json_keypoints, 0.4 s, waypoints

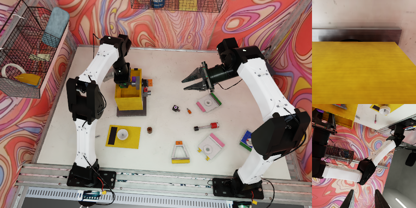R 307 -58 289, -18 91 -38, -93 -29 -24, 27. L 424 203 109, -2 -7 -100, 100 9 -2, 36. Camera -87 24 853, 48 3 -88, 6 -100 0
{"right": {"points": [329.2, -166.8, 334.0, 328.9, -51.1, 294.6, 285.9, -64.4, 283.2]}, "left": {"points": [426.2, 212.2, 228.4, 452.0, 206.0, 108.1, 396.5, 200.8, 109.4]}}

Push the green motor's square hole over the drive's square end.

{"right": {"points": [328.9, -166.6, 334.0, 328.7, -51.0, 294.5, 285.6, -64.4, 283.0]}, "left": {"points": [427.4, 211.2, 228.8, 439.6, 203.3, 109.2, 419.7, 201.3, 109.0]}}
